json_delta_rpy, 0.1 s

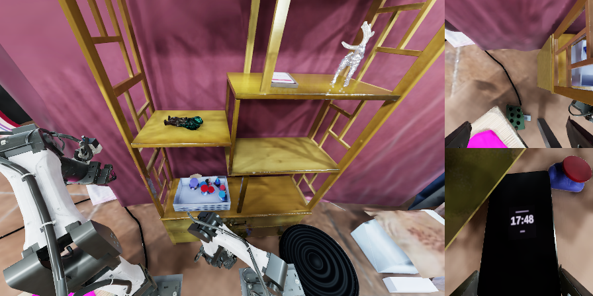R 197 -110 52, 33 -51 -79, -83 -55 0, 75. L 275 389 697, 49 1 -87, 1 -100 0, 92. Camera -83 0 1107, 78 -8 -62, -8 -100 4

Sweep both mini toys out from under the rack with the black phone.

{"right": {"position": {"x": 0.7, "y": 0.2, "z": -0.4}, "grip": 0.37}}
